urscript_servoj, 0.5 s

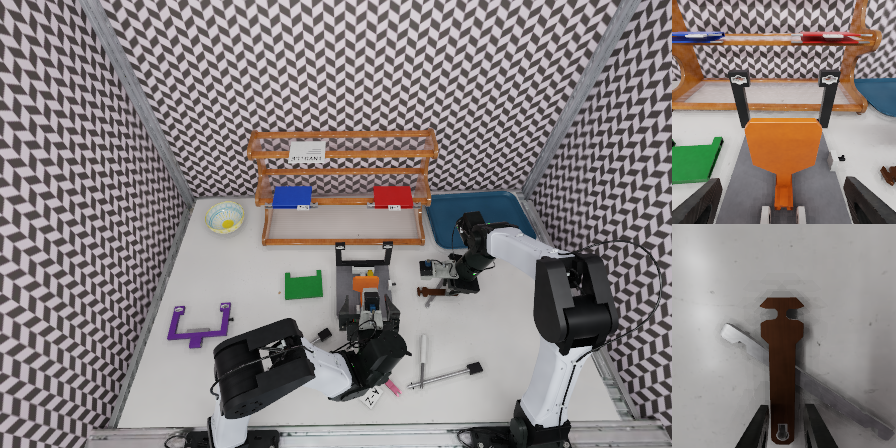R joints 7 112 77 -52 -14 -80, 361 -224 26, 1 24 -97, 100 -6 0, 26. L joints -68 109 42 46 -67 -20, 289 4 107, 99 1 -16, 1 -100 0, 89. Camera -104 64 875, 64 1 -77, -1 -100 -2
servoj([0.1137, 1.9620, 1.3469, -0.9016, -0.2356, -1.3925]) # right
rq_move(183) # right
servoj([-1.1935, 1.9093, 0.7328, 0.7998, -1.1739, -0.3423]) # left
rq_move(11) # left

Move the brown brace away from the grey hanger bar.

servoj([0.1136, 1.9659, 1.3181, -0.8746, -0.2441, -1.3917]) # right
rq_move(185) # right
rq_move(10) # left
